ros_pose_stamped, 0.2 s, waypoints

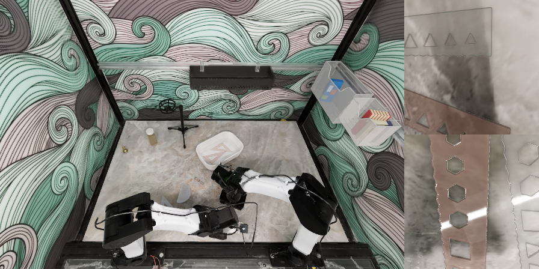R 195 -70 32, 0 0 -100, -36 -93 0, 48. L 116 -36 26, 28 -40 -88, -93 11 -34, 0. Camera -121 54 884, 65 1 -76, 1 -100 0
right_pose: {position: {x: 0.1951, y: -0.0700, z: 0.0320}, orientation: {x: -0.983, y: 0.185, z: 0.000, w: 0.001}}
right_gripper: {position: 0.0477}
left_pose: {position: {x: 0.1161, y: -0.0358, z: 0.0260}, orientation: {x: 0.618, y: -0.745, z: 0.249, w: 0.021}}
left_gripper: {position: 0.0000}

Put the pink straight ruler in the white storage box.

right_pose: {position: {x: 0.1982, y: -0.0665, z: 0.0163}, orientation: {x: -0.984, y: 0.178, z: -0.001, w: 0.003}}
right_gripper: {position: 0.0485}
left_pose: {position: {x: 0.1173, y: -0.0340, z: 0.0167}, orientation: {x: 0.618, y: -0.745, z: 0.251, w: 0.022}}
